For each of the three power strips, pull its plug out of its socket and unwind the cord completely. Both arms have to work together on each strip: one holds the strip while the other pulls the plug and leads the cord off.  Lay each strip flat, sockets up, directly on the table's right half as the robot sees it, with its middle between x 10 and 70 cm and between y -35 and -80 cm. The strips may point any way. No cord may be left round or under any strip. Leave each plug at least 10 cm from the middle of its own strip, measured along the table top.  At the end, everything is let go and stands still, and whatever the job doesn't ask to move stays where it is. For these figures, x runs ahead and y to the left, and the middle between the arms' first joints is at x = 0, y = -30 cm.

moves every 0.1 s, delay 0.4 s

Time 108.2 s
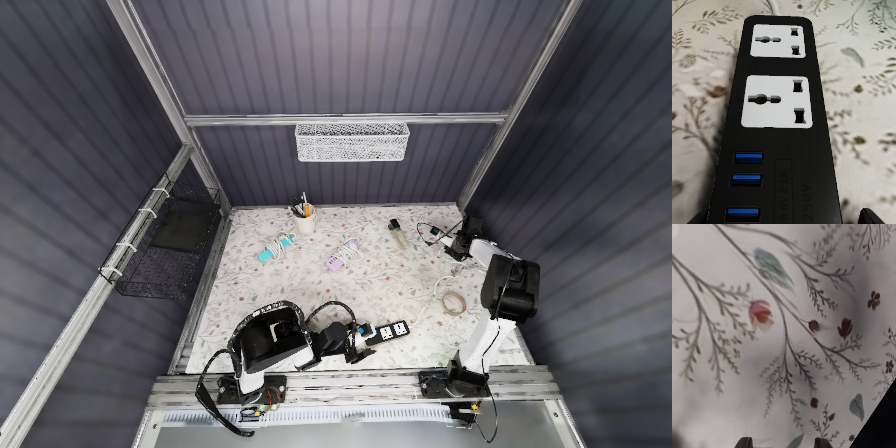C551 R617718396515583554555448565029 L528727306586547521525497403067

R472419460508507521493 L477423507503498496513
R469435460507508527495 L475445524502494502507
R468446462506509529500 L476458540503491506500
R471456466505509529500 L473476560504486508500
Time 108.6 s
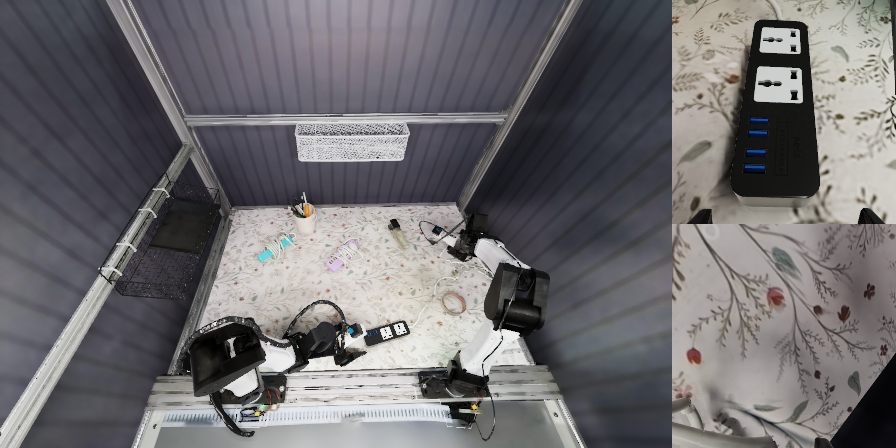C551 R614706389512584553556450566028 L518715304585548523528496404070

R473461469505509527500 L472483570507484508500
R474462472505508526500 L473483578510483506500
R476461474506508525500 L476479583512483505500
R476459475507508525500 L478475586515483504500
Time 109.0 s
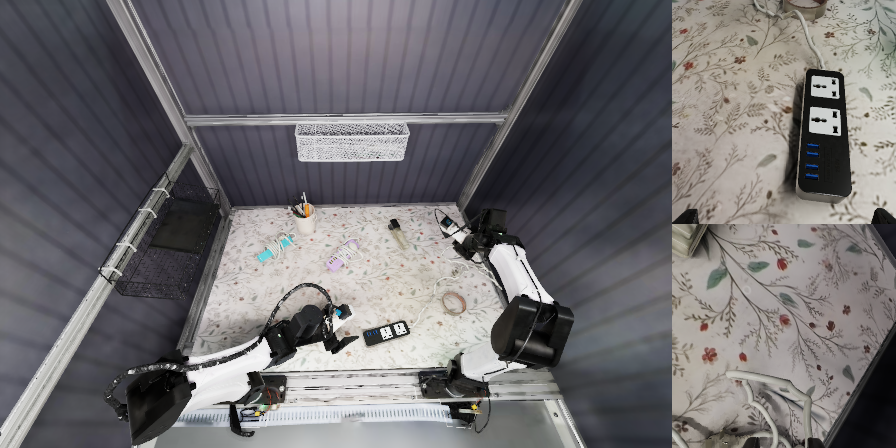C551 R604686379496580560569459559022 L509700314580550533539498408080

R476459474507508525500 L479472589518482504500
R477459475507507524500 L484481576518485503500
R478460476507507523500 L489488564518488501500
R480463479506507521500 L496494548518493499500
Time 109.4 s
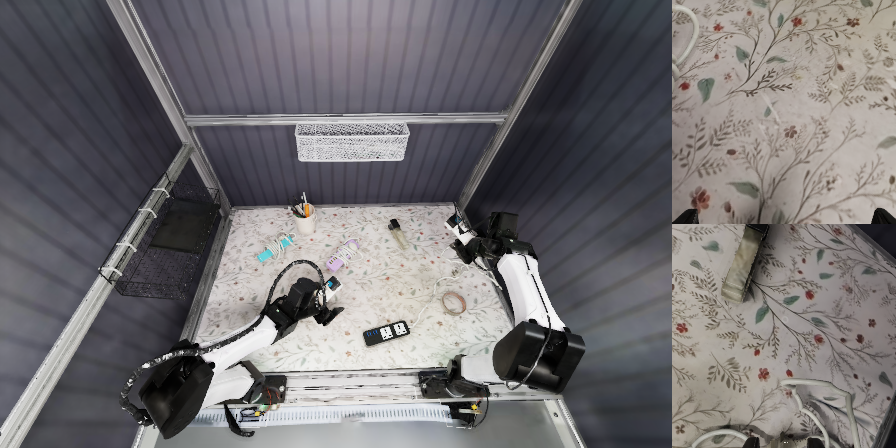C551 R597676371482576563581475553022 L497705337563562547559502419080

R482466481506506520500 L501495539518496496500
R489475487504505514500 L506482532518498495500
R494482492503504509500 L507474524517500494500
R499488496503503505500 L508467521516500494500
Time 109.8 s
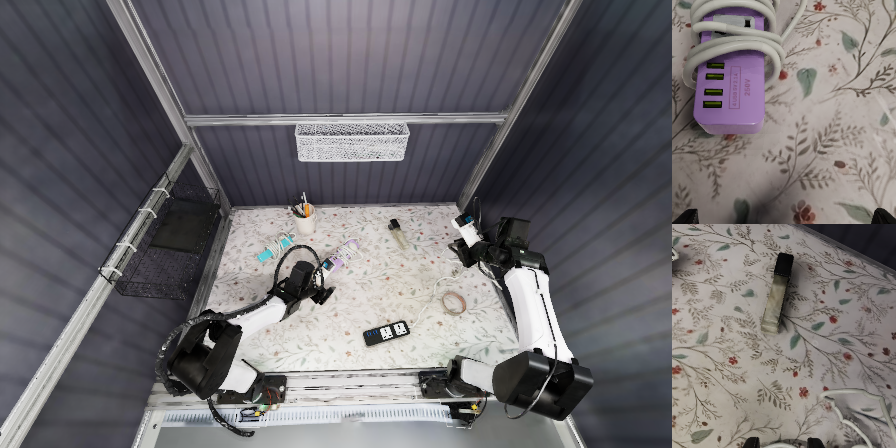C551 R590666364470567568587490547022 L489712355547567557571510430080

R500490497503502503500 L507468518515501494500
R501490497503502502500 L506470516514501495500
R502488498504502501500 L506472515513501495500
R502489498504502500500 L505474513511500495500
